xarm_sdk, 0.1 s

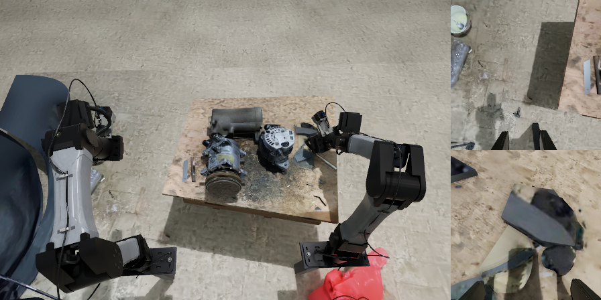R 425 -331 49, 59 23 -78, 39 -92 3, 73. L 279 364 248, 45 0 -89, -1 -100 0, 26. Camera -122 48 901, 51 -2 -86, -4 -100 0
right.set_servo_cartesian([424.7, -330.7, 49.5, 177.9, -39.1, 24.5])
right.set_gripper_position(673)
left.set_servo_cartesian([279.0, 363.5, 248.5, -179.9, -26.5, -0.4])
left.set_gripper_position(240)

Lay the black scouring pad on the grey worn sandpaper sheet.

right.set_servo_cartesian([468.7, -348.8, 65.5, 173.6, -36.1, 31.5])
right.set_gripper_position(667)
left.set_servo_cartesian([279.1, 363.4, 248.7, -179.9, -26.6, -0.5])
